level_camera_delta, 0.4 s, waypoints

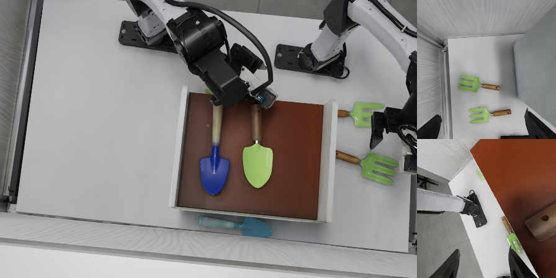R 101 1017 295, 62 78 3, -52 44 -73, 55. L 408 1046 148, -8 88 -47, -99 -1 16, 92. Camera 1367, 0 99 16, 100 0 0

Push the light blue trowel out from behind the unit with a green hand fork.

R548592575499438523501 L500500500500500500500
